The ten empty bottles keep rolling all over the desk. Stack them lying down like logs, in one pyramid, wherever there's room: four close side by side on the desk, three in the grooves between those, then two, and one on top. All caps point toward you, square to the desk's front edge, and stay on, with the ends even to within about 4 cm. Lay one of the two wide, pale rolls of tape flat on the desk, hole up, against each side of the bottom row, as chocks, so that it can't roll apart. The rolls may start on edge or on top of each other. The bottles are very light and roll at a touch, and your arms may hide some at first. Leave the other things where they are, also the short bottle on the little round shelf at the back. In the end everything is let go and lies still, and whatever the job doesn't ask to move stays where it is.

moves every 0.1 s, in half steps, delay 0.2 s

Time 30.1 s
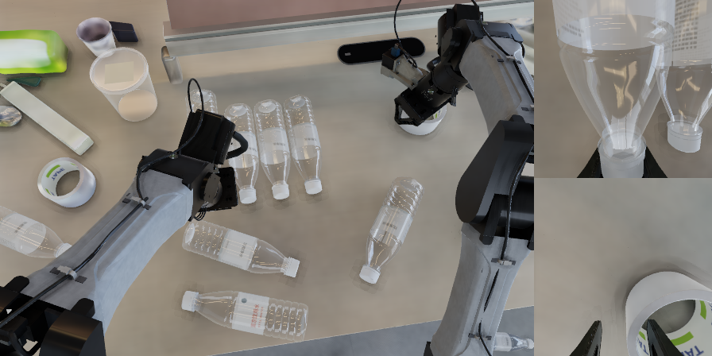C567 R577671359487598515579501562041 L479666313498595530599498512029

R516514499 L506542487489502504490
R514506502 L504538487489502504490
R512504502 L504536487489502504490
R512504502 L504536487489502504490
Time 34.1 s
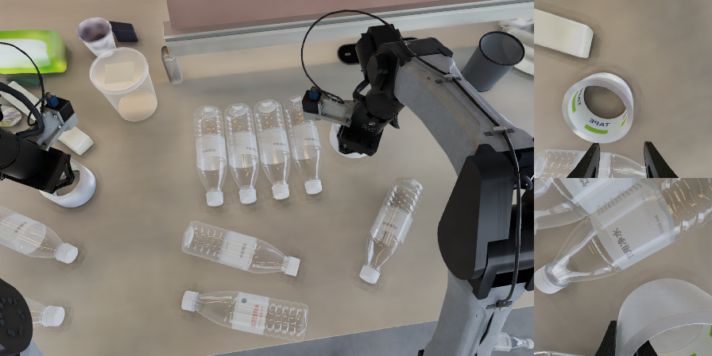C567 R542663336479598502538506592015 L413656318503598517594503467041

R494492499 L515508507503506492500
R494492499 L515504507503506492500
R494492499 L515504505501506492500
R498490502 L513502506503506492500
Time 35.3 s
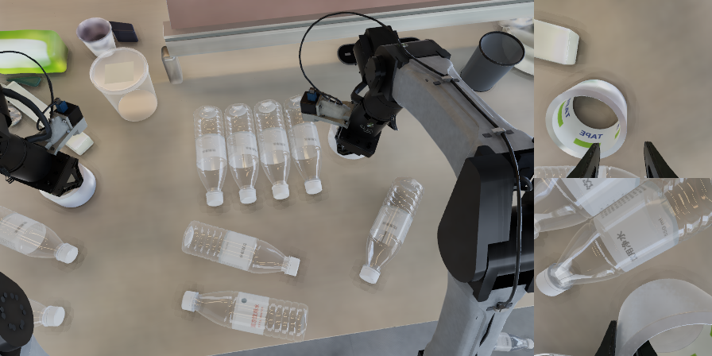C567 R541663335479598502538506592015 L415659319508598518593499463041

L498494502
L497494504
L497494504
L497494504
L497494504
L498496502
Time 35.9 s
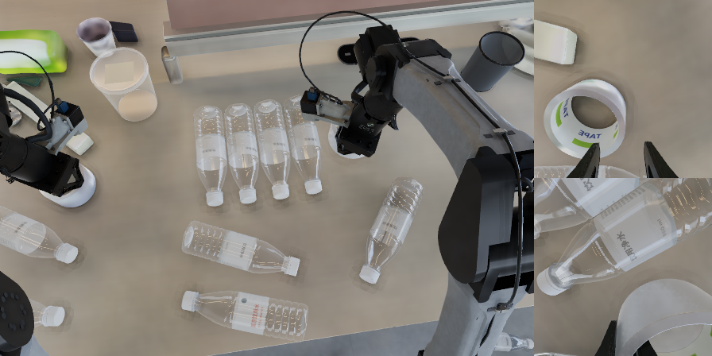C567 R541662335479598503538506592015 L416659319508598517593499463040

L498496502
hold
hold
hold
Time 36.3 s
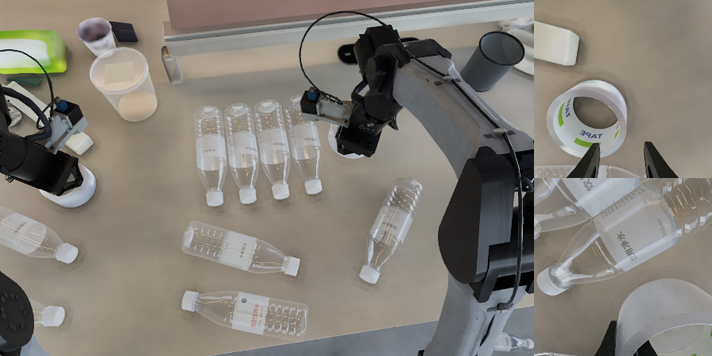C567 R541662335479598503538506592015 L415658319508598518593499463040

hold
R498512502 L502516500
R493524505 L506530503
R491542505498502500490 L510556502
R491558503 L517582493
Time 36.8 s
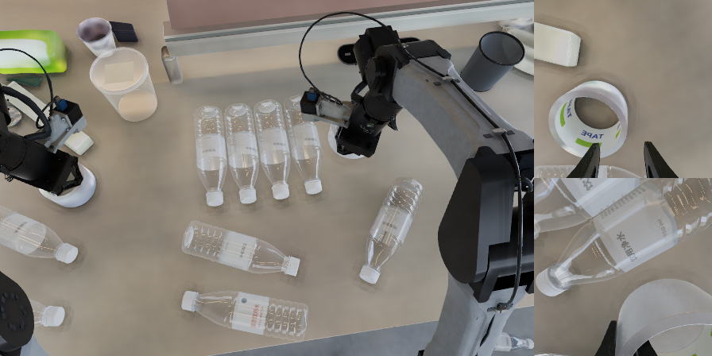C567 R541663336479598503538505592015 L415658320507598519593500463040

R492566497494504499490 L517592485490498496500
R493568493492504499490 L515590484490498496500
R490560490488502498490 L505568481492496497500
R488550490488502498490 L500550478492496497500
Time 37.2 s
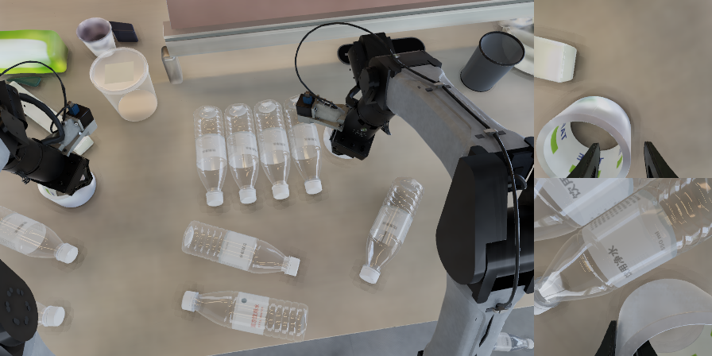C567 R539667337478597507539502592015 L416666323507597522592502462040

R489544492490500498490 L500534480492496497500
R493542495492498499490 L499528482492496499500
R499542494490498498490 L501528482492498499500
R501540492490498498490 L499526482492496499500
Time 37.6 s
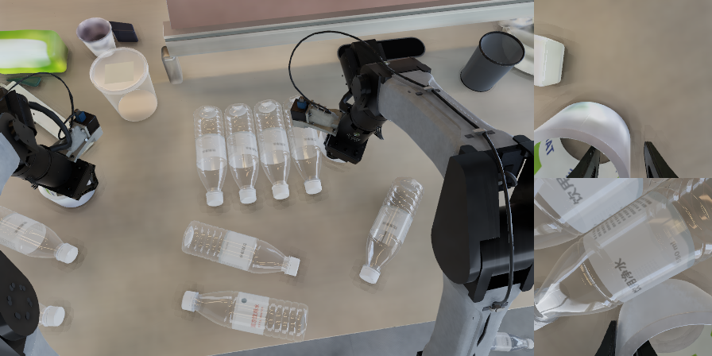C567 R537669337478597507539502592015 L417671323507597521592502462040

R501540494490498498490 L499524482494496497500
R501540494490500498490 L499524482494496497500
R501540494490500498490 L501522484494498497500
R501530494492500499490 L500514490
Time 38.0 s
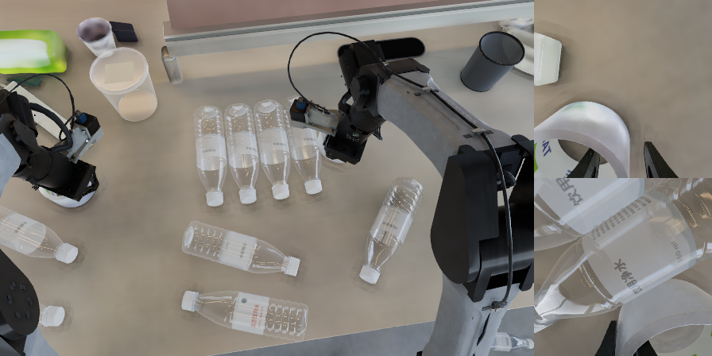C567 R537670337478597506539503592015 L417672322507598520592501462040

R500514498 L499506494
L498502498
hold
hold
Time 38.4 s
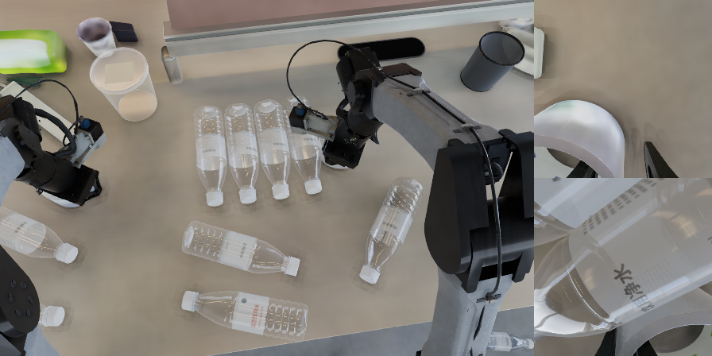C567 R537674336479598502539506592015 L417674320508598518592500462040

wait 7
R500498502502500500522 L500498500500500500460
R500498502502500500522 L500498500500500500460
R500498500500500500517 L500498500500500500486
L500498500500500502487
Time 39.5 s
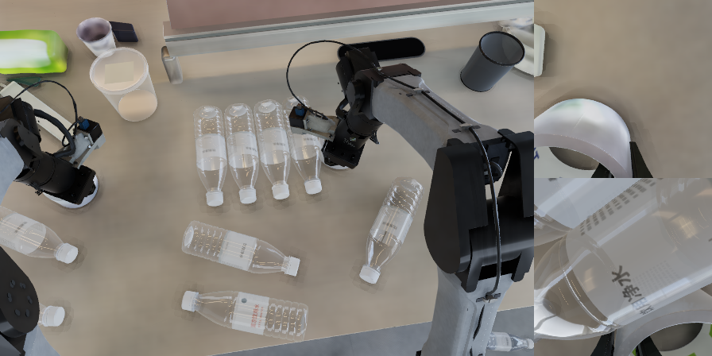C567 R537675336479598503539506592035 L417674320508598518593499462013

L500498500500500502488
L498500500500500502488
R502460511508498501500 L494456511507500505490
R502420523514498502500 L490412521513502506490
R508388524516500503500 L508386524515508507490
R514368523520500503500 L523366532521516508490
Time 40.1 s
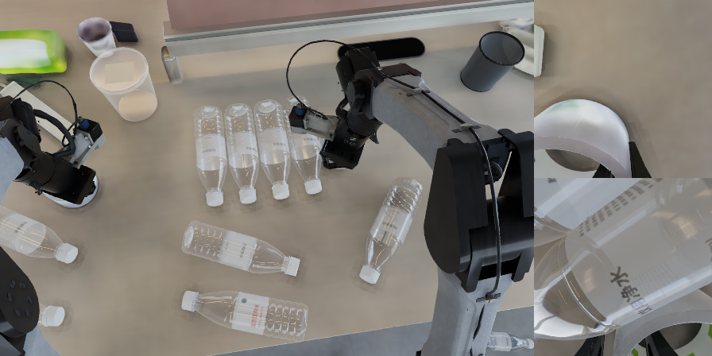C567 R537673336479598502538506592036 L418674319509598516593497463013

R512348514517500505500 L573368537521532508490
R510336510515502505500 L619380541519548505490
R495354469511504508500 L659404542516560501490
R479376425508504510500 L670420538513562498490
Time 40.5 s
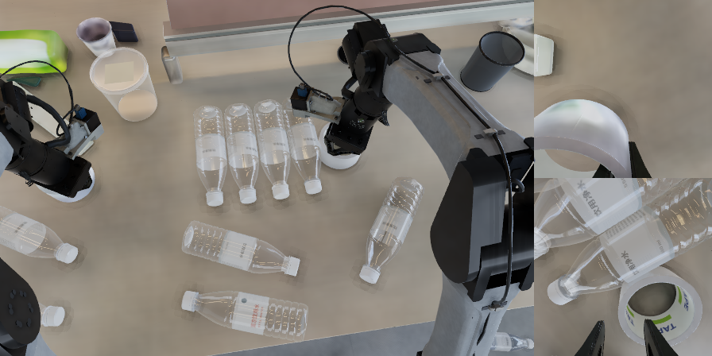C567 R537658336479598503537505593036 L423663320510598516590498457013

R463416386510504514538 L664438535511558496490
R451452361511502518538 L658456536509556495490
R447488353509504520518 L618500521503542494490
R451506349507506519500 L582544506497530495490
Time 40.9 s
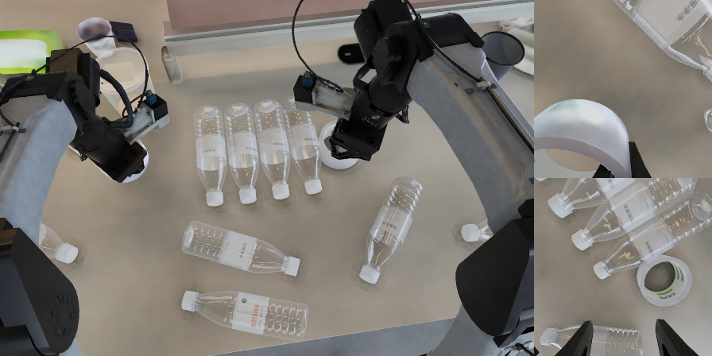C567 R534641322475596509537501593073 L452655325515598512571497429013

R453518350505506519500 L542546501496516497490
R455522350505506519500 L519534495496506497490
R461530365505502517500 L513514496
R466538380507498516500 L513504498
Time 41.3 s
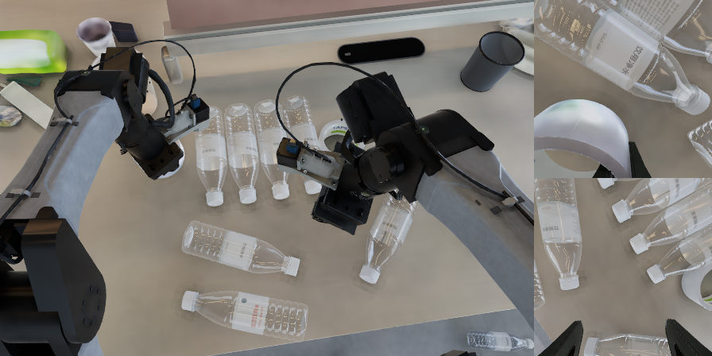C567 R526643300468594514536498593074 L461660326517598508564495423013

R479546421505500509500 L513500498
R492552452501502504500 L512498500
R500550480496506499500 L512498500
R503546484490504498500 L512498500
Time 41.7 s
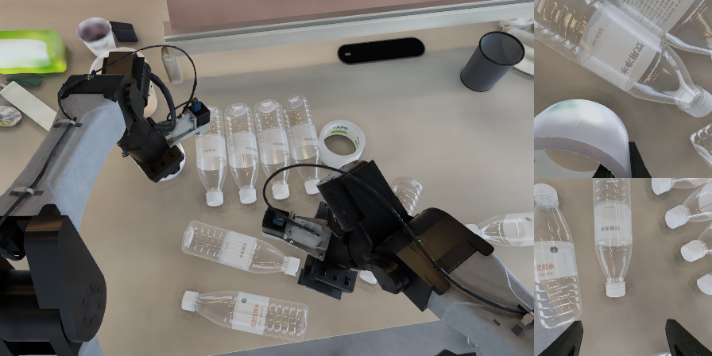C567 R520650282460590517531496595074 L461662326517598508564495423013

R503528492492504499500 L510498500
R503520492494502499500 L510498500
R501510494 L508498499
R501506494 L506498499
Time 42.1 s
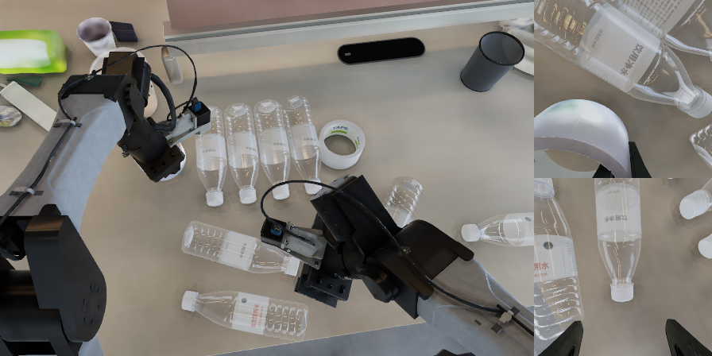C567 R519655280461591515532499595074 L462662326518598508563495423013

R501506494 L504498501
R501506494
R501504496
hold
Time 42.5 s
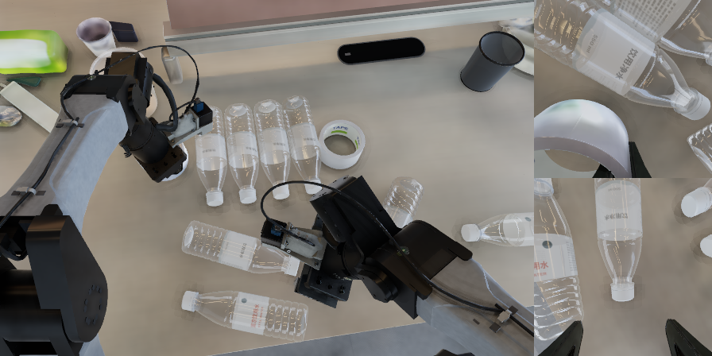C567 R520656280461591514532499595074 L463662326519598508563494422013

hold
hold
R496514501500496502500 L500512500500500502490
R489530502500492502500 L502528500497500504490
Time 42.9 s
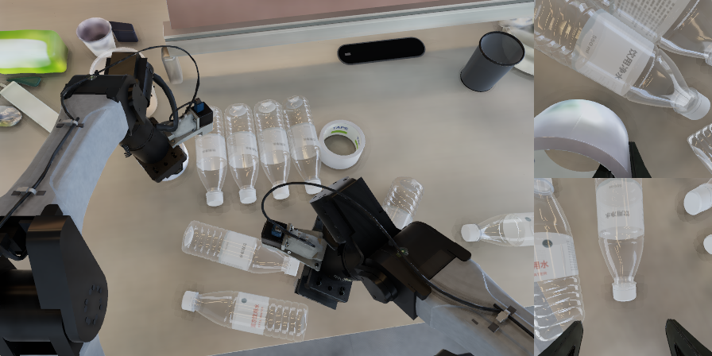C567 R520656280461591514533500595074 L463662326519598508562494422013

R487556502498490500500 L502550498495498505490
R488576500496490497500 L499570496491496505490
R492578497497492495500 L503566492491496505490
R493572495497492495500 L508550491491494505490
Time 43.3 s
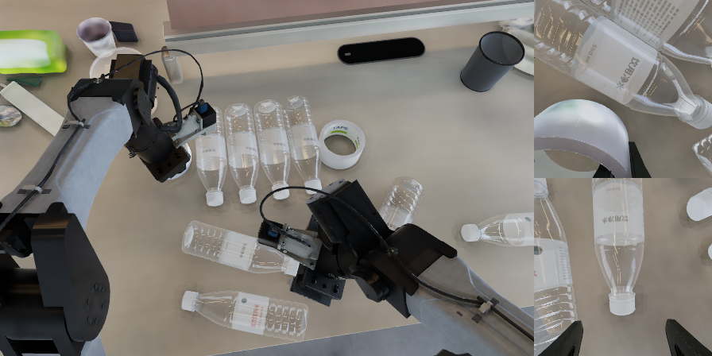C567 R517663282458590514531499595074 L464666327519598509561496421013

R497550495497496495500 L511524496495494505490
R501532494497498495500 L508512501497494504490
R501516496 L504514499497496504490
R500508498 L502518498496496501490
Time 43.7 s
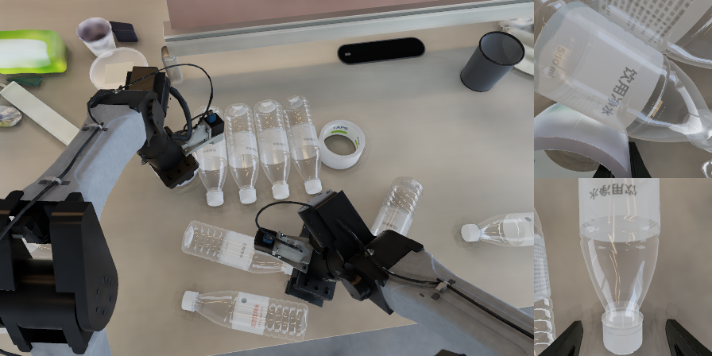C567 R516672281459590512530500596074 L467671326519598507561494421013

R500508498 L501518496
R500506498 L499518496495496503490
R500506498 L498514498496496501490
R502504498 L496514497496496501490
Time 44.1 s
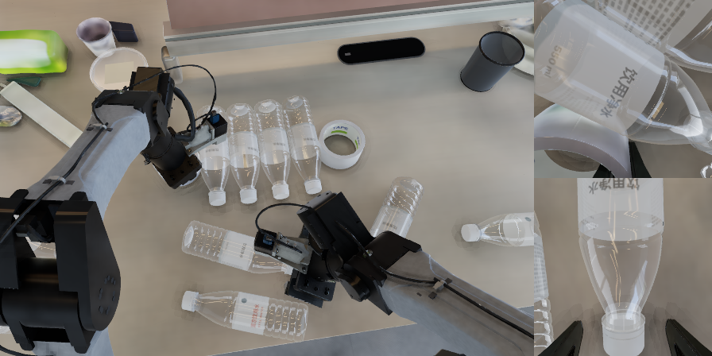C567 R516673281459590512529501596074 L468672327519598507560494420013

L496514497496496501490
L496512497496496501490
L496510497
L496504499
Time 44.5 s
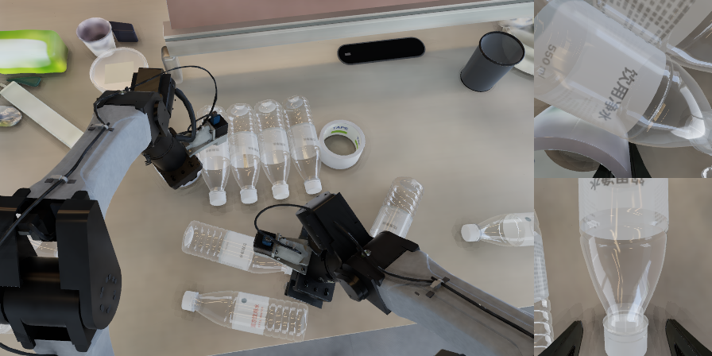C567 R516673281459590512529501596074 L468673327519598506560494420013

hold
hold
hold
R502502500500500498460 L498500500500498502524
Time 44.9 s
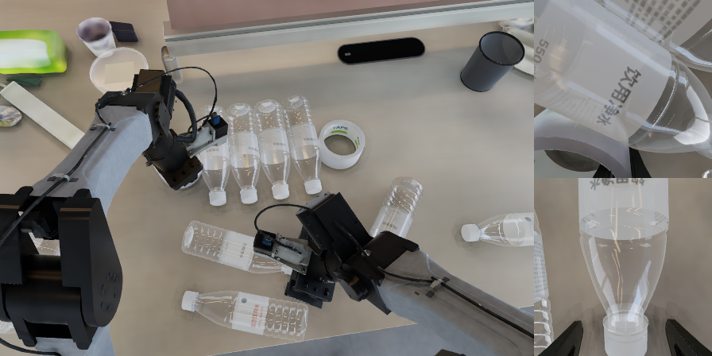C567 R516673281459590512529501596074 L468673326518598506561493421013

R500502500500500498460 L498500500500500502524
R500500500500500498463 L498500500500500502517
R500500500500500500481
R500498502500500500486
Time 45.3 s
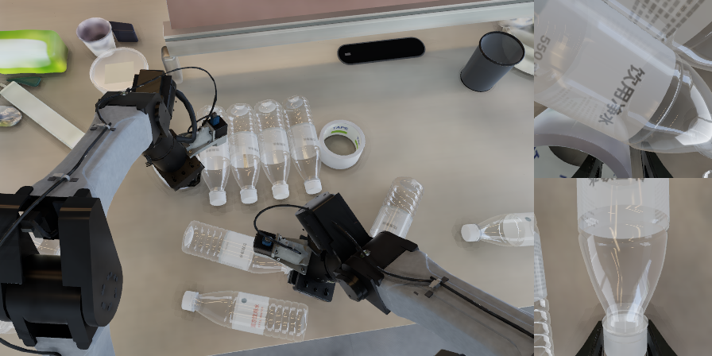C567 R516674281460591512529500596030 L467673326518598506562493422035

R500498502500500500486
R500498502500500500486
L498460510508500499500
R500500502 L494420521514500500500
L490386523518502499500
L487358526523504498500
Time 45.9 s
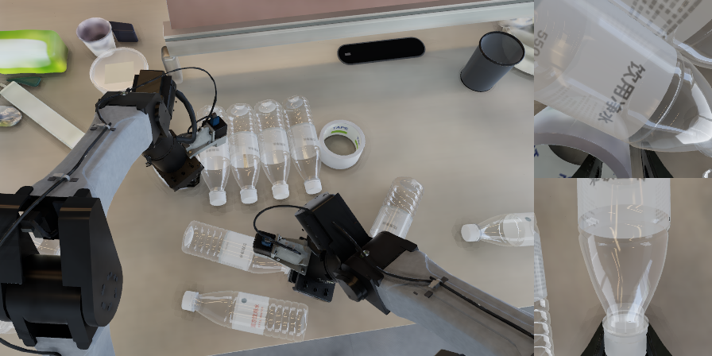C567 R516674281460591512529500596029 L467673326517598504562493422035

L495338503525520494500
L502326486528534489500
L504368432529554485500
L504414387530566479500
